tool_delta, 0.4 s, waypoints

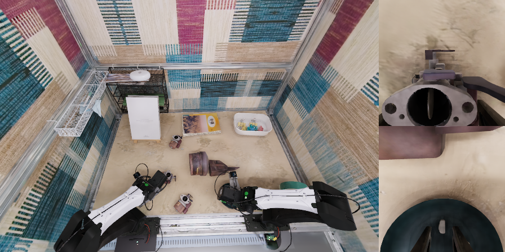R 205 875 258, -3 86 51, 100 0 6, 25. L -233 878 257, -28 91 30, 76 2 65, 86. Camera 895, -1 78 63, 100 1 0

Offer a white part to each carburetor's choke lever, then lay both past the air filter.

R497499503500499498501 L501502501499501498501
